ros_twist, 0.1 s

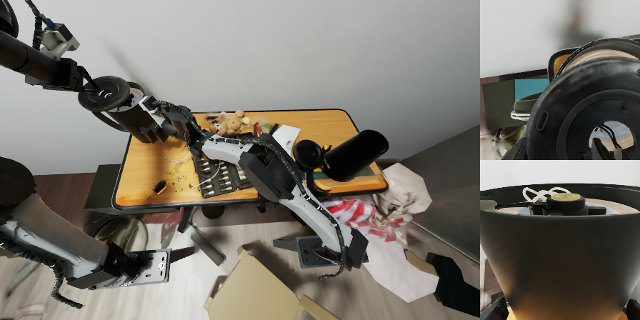R 452 280 114, 48 88 -5, 88 -48 0, 93. L 458 388 237, 43 -7 -90, -15 -99 0, 49. Camera 55 4 562, 44 -7 -90, -8 -100 4

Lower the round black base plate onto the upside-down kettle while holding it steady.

right_twist: {linear: {x: 0.000, y: 0.000, z: 0.000}, angular: {x: 0.00, y: 0.00, z: 0.00}}
right_gripper: {position: 0.091}
left_twist: {linear: {x: 0.042, y: -0.015, z: -0.020}, angular: {x: 0.00, y: -0.02, z: 0.04}}
left_gripper: {position: 0.006}
